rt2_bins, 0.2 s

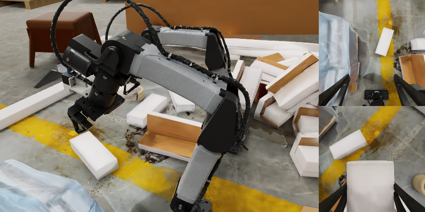R 442 -53 208, 31 41 -86, 70 -71 -9, 83. L 279 277 310, 49 -1 -87, 2 -100 2, 93. Camera -143 626 684, 44 -72 -54, -85 -52 0

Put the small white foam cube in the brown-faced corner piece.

0 96 157 114 120 123 178 38 128 128 128 128 128 128 0
